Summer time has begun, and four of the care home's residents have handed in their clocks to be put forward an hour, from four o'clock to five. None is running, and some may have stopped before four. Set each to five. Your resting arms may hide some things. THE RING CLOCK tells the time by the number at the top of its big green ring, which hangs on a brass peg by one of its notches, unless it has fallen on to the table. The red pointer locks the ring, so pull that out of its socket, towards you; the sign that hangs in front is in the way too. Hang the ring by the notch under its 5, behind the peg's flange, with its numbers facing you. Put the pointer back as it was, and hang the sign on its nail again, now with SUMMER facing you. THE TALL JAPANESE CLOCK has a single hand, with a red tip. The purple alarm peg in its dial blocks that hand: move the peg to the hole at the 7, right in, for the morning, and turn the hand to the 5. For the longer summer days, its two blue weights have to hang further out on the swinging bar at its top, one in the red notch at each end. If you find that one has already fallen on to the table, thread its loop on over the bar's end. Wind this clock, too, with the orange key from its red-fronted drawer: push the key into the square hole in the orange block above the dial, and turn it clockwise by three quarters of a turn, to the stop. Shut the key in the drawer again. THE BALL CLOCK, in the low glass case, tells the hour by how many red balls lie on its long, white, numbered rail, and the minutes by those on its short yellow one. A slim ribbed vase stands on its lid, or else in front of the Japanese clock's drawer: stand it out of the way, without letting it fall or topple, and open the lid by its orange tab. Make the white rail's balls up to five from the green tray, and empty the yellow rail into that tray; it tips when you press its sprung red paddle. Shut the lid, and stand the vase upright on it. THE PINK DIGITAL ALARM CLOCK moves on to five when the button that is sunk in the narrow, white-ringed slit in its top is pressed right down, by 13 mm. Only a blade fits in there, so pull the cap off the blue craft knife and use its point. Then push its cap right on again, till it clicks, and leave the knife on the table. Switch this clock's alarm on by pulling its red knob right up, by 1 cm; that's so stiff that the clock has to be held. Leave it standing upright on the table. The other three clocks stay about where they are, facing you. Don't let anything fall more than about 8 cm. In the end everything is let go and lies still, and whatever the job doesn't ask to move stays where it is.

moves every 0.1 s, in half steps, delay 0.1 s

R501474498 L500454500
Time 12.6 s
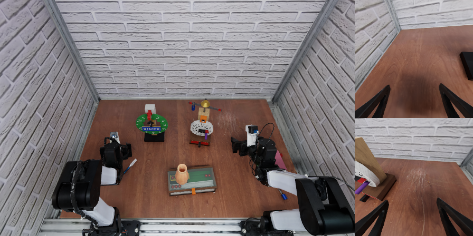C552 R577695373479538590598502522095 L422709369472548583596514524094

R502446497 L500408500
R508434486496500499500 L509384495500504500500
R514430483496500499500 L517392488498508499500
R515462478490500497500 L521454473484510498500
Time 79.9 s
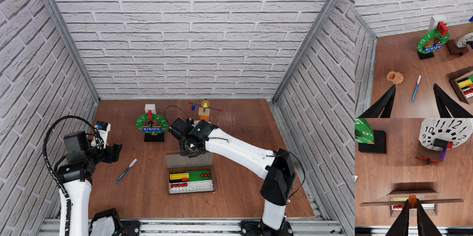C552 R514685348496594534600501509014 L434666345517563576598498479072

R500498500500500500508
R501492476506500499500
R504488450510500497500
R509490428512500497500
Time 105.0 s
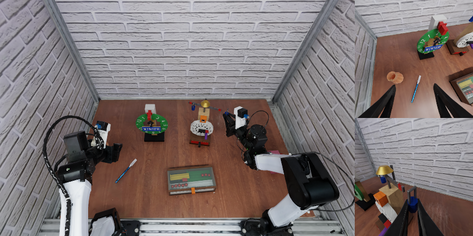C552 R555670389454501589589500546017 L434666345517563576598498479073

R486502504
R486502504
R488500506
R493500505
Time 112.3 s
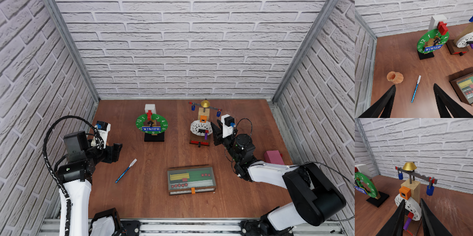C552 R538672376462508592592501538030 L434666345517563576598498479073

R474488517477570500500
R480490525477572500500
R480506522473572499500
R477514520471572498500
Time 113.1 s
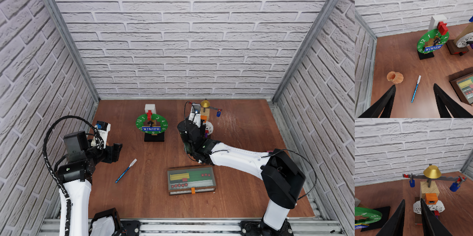C552 R515665385513528595599506484030 L434666345517563576598498479073

R514524518481542488500
R517522514484534488500
R512514517487528490500
R514510511492522491500
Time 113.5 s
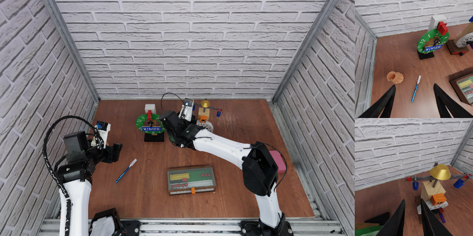C552 R512667389528535590595503469030 L434666345517563576598498479073

R524510509495516491500
R529512508497512490500
R527508514501510493500
R527506521501510496500
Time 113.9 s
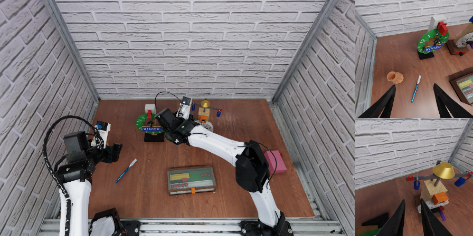C552 R513669390531537588594501466030 L434666345517563576598498479073

R523508523501510496500
R519508525501508496500
R514504521501508496500
R513498516502506497500
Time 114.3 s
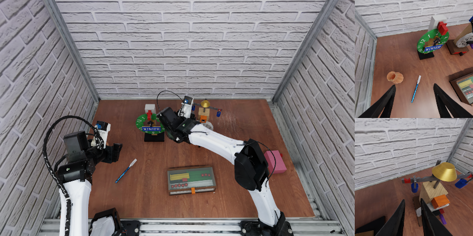C552 R515671393534537587593500464030 L434666345517563576598498479073

R511494511502504497500
R511494509
R512496507502504497500
R512496507502506497500
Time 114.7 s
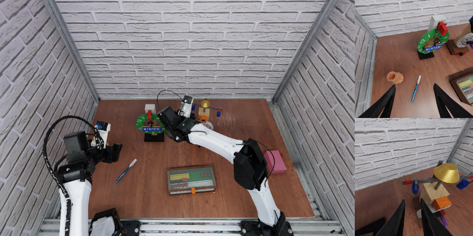C552 R514670393533537587593500464030 L434666345517563576598498479073

R511496506
R509496505
R504498501
hold
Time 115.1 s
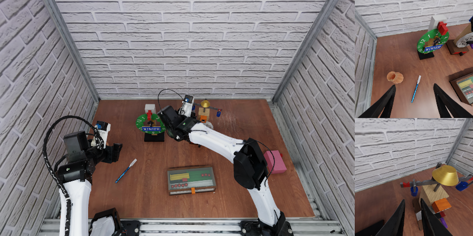C552 R516670394535536587593500462030 L434666345517563576598498479073

hold
hold
hold
hold
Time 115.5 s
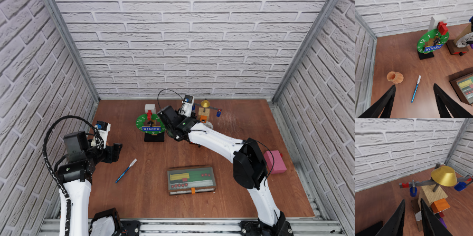C552 R516670394536535586592498462030 L434666345517563576598498479073

hold
R505504509500498503500
R512508520
R513510526
R513514526
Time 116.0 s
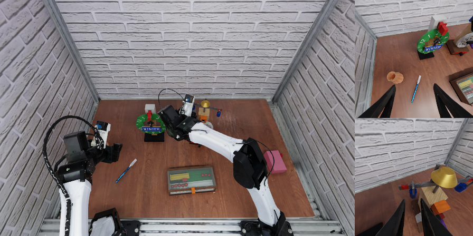C552 R518670396537534586592499460030 L434666345517563576598498479073

R505514522498494503500
R499518517496492502500
R496522518494492501500
R498522519494492501500
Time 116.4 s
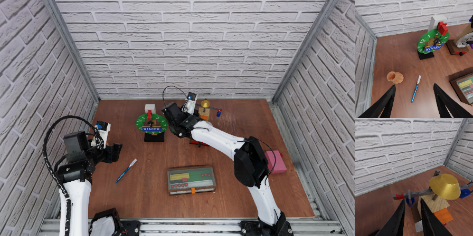C552 R520670399538534586592500460030 L434666345517563576598498479073

R498524519494494501500
R496520515496494502500
R494516511496494502500
R489510507498492503500
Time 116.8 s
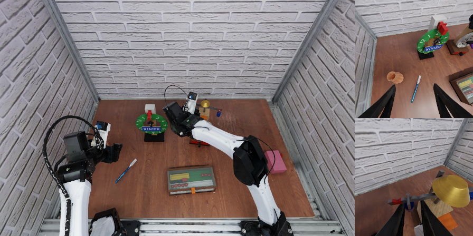C552 R521672401538534586591499459030 L434666345517563576598498479073

R491508505498492503500
R491508505498492503500
R492510504498494503500
R495510503496494502500
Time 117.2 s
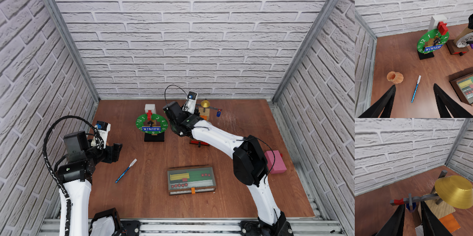C552 R520672401537535586592500461030 L434666345517563576598498479073

R499508502
R500504500
hold
R498494499
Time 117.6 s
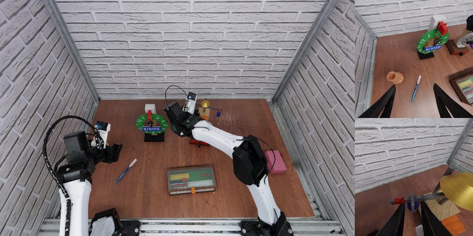C552 R520674402535537586593499463030 L434666345517563576598498479073

R500492500
R501492498
R501494498
R501492498
R501494498
R501494498
R501494498502502501495
R501494498502502501495
R500494500502502501492
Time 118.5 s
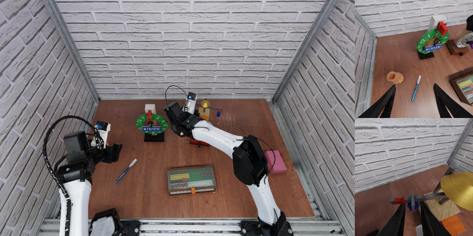C552 R520674402535537586593499463026 L434666345517563576598498479073

R501494498502502501492
R500494500502500501492
R500494500502500501492
R500494500502502501493
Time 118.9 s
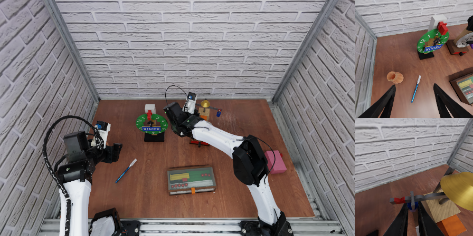C552 R520674402535537586593499463017 L434666345517563576598498479073

R500494500502500501495
R500494500502500501495
R500488500500500500506
R500482500
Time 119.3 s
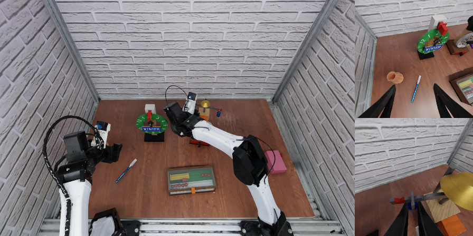C552 R520674401535537586593499463017 L434666345517563576598498479073

R500482500
R500488500
R500494500
R500496500
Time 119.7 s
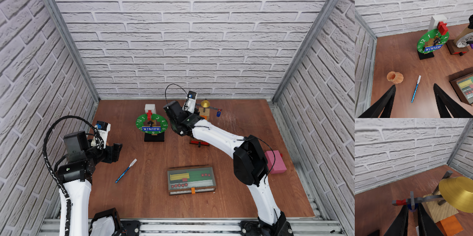C552 R520672402535537586593499463017 L434666345517563576598498479073

R500496500
R500496500
R500496500
R500496500
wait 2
R493498502
R486498504
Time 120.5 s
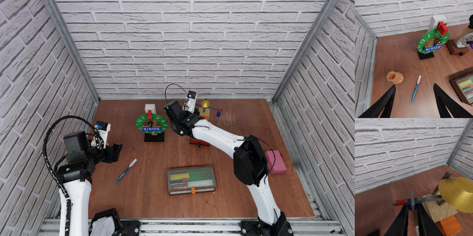C552 R519672402535537586593499463017 L434666345517563576598498479073

R479500507
R477510510
R480510510
R484508508
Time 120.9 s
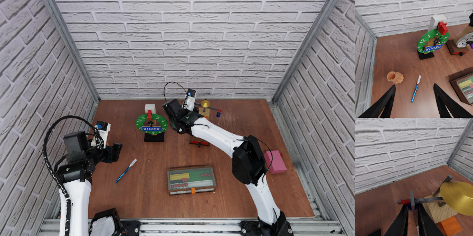C552 R518670403535538586593499463017 L434666345517563576598498479073

R488510503
R488510503
R489510504
R489510504
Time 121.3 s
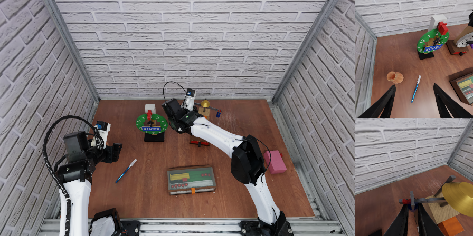C552 R518670403535538586593499463017 L434666345517563576598498479073

R489514504
R490520503
R496526502
R500532500
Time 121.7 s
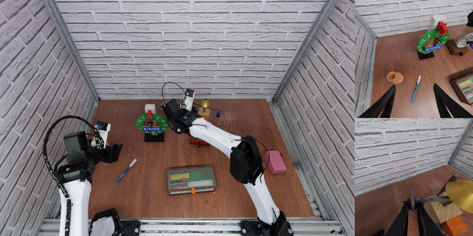C552 R516670403534536587593501463017 L434666345517563576598498479073

R503532500
R503532500
R504532498495500496500
R504532498494500495500
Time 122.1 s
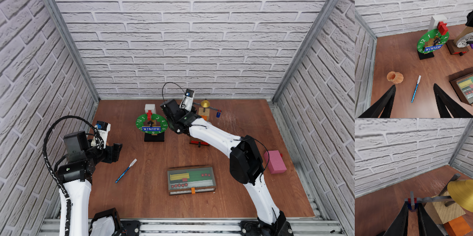C552 R516670404534535587593503462017 L434666345517563576598498479073

R505532497494500495514
R505532497494500495514
R505530497494500495509
R504522498495500496500
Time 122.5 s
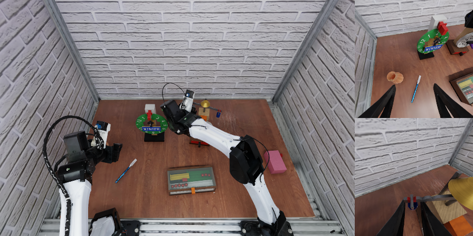C552 R516672403535536587593501462030 L434666345517563576598498479073

R503514500
R502510501
R496500489
R492492478
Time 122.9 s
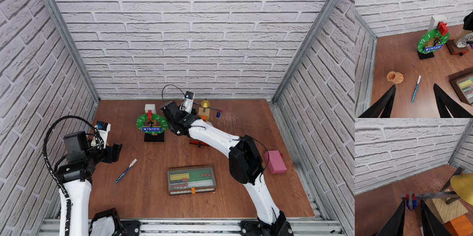C552 R517674403535536586593501462030 L434666345517563576598498479073

R489486471
R491484475
R496478479
R501472483
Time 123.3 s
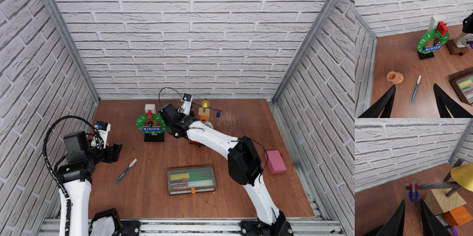C552 R514675400534537586593500463030 L434666345517563576598498479073

R502468481
R499464479
R496460479
R498456480
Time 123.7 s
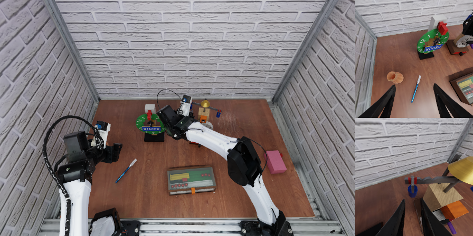C552 R514676397535538586593498463030 L434666345517563576598498479073

R501454486
R505452491505502504500
R505452494505502504500
R504452495506502505500
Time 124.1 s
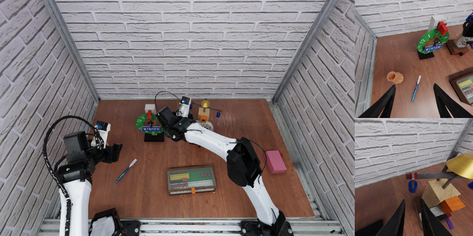C552 R513676396536538585593497463030 L434666345517563576598498479073

R504456495506502505500
R504460495505500504500
R502462497505500504500
R502464497
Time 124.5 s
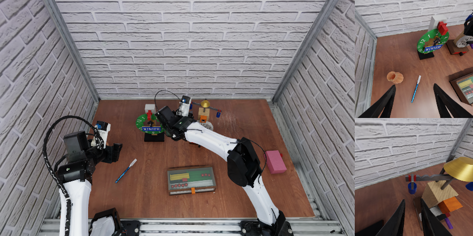C552 R513674396536538585593498462030 L434666345517563576598498479073

R502468497
R502478497
R501494498
R500506500
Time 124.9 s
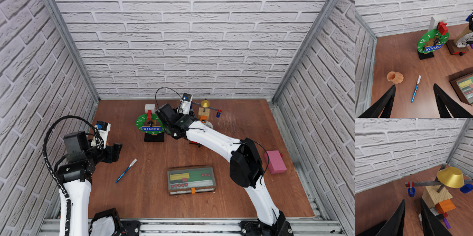C552 R514669396535536586592501462030 L434666345517563576598498479073

R499510502
R499510502
R499510502
R499510502
R499510502
R499510502
R499510502
R499510502
R494506485
R491502470
R501516444500496497500
R514526427501494498500
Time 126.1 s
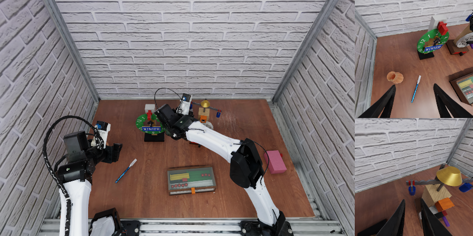C552 R512671392534537586593498464030 L434666345517563576598498479073

R524518435
R525500449511496511500
R527500453516494515500
R536516444513492513500
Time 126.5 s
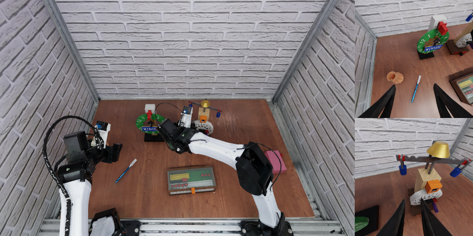C552 R517679381532538587595494468030 L434666345517563576598498479073

R520504462511494511500
R515510474513492513500
R522520479514488511500
R539540470511484509500
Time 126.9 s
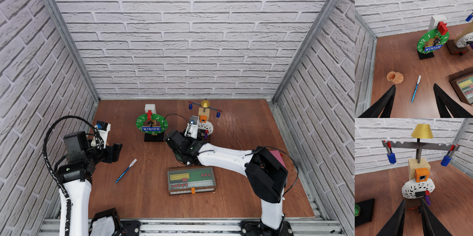C552 R523685373528536589596495472030 L434666345517563576598498479073

R522522482510486510500
R511518489512484514500
R509516492512484514500
R520528485509482512500
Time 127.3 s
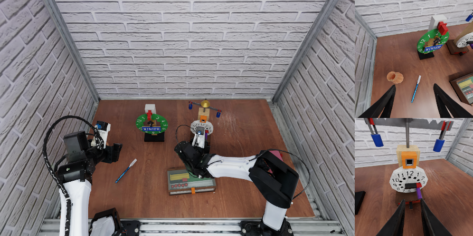C552 R530693368523533591597494478030 L434666345517563576598498479073

R514524488509484512500
R502504497509486515500
R501498506509488515500
R503498510507490513500
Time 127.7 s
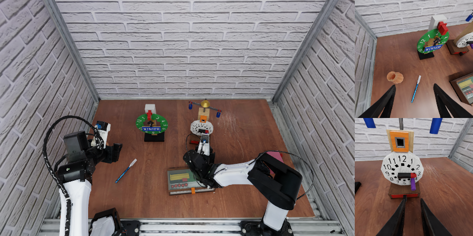C552 R533699365517532593598494484030 L434666345517563576598498479073

R503498510506492512500
R500498516504494511500
R495496519503494510500
R497502523502494507500
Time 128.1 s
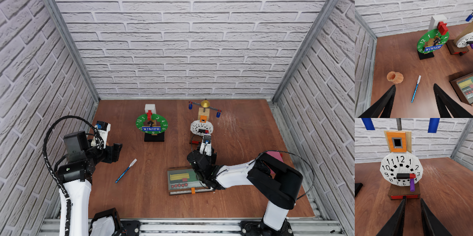C552 R534699366515531594599498485030 L434666345517563576598498479073

R498508522501494506500
R497512523499494504500
R497516520498494503500
R496514515498496503500
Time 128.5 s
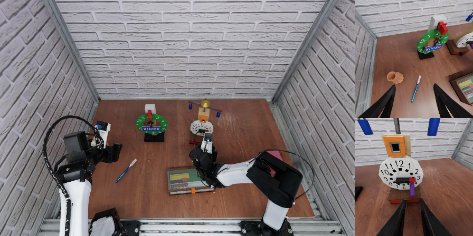C552 R535699369514530594599499485030 L434666345517563576598498479073

R493510509499496504500
R491506508499496504500
R491506508499496504500
R491506508499496504500
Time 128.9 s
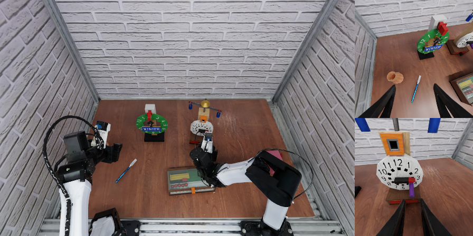C552 R535699369514531594599498486030 L434666345517563576598498479073

R492504507
R495500506
R496498505
R498498503
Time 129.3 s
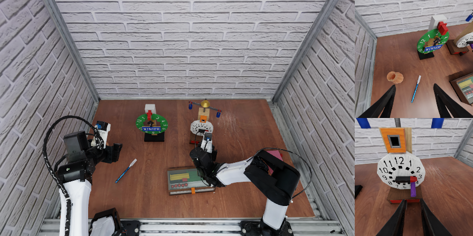C552 R534700370512531594599500487030 L434666345517563576598498479073

hold
hold
hold
R504504514501498498500
R509508525
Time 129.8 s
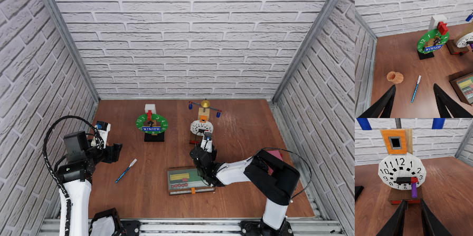C552 R534700371512531594599500487030 L434666345517563576598498479073

R512510530
R506506528
R497500523
R494498521
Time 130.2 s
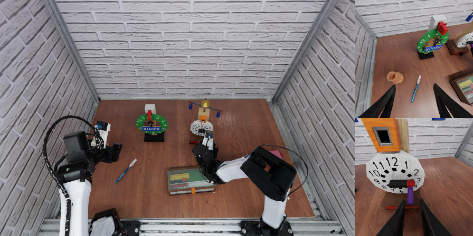C552 R536702375513531594599500487030 L434666345517563576598498479073

R496500512
R499502512
R499504512
R500504516
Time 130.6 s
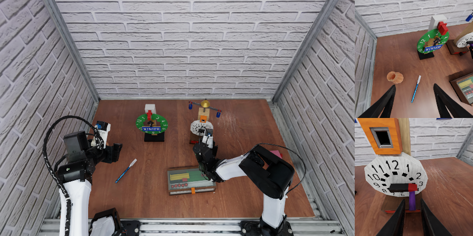C552 R536703378512531594599500487030 L434666345517563576598498479073

R500504513
R499502507
hold
hold
